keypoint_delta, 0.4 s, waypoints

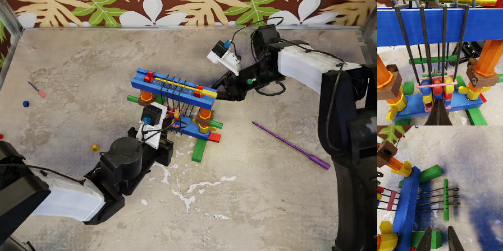R 55 664 455, -83 56 -4, 30 50 81, 20. L -55 614 338, 45 24 86, 88 0 -47, 0. Camera 720, -1 88 48, 100 1 0

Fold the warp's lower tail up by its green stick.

R492512500498498497500503504 L500500500500500500500500500
